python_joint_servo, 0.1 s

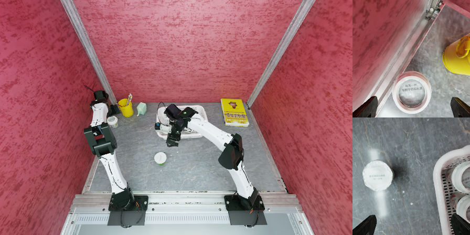R joints 48 128 129 -73 -12 -33, 307 91 166, 3 36 -93, 99 -11 -1, 93. L joints 21 130 118 -50 -5 -10, 517 517 124, 41 25 -87, 53 -85 0, 93. Camera -121 63 891, 63 -1 -78, 0 -100 1
right.servo_j([0.840, 2.233, 2.253, -1.282, -0.214, -0.583])
right.gripper.move(0.093)
left.servo_j([0.366, 2.263, 2.067, -0.868, -0.079, -0.179])
left.gripper.move(0.093)

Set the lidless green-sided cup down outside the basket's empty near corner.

right.servo_j([0.996, 2.236, 2.258, -1.272, -0.082, -0.286])
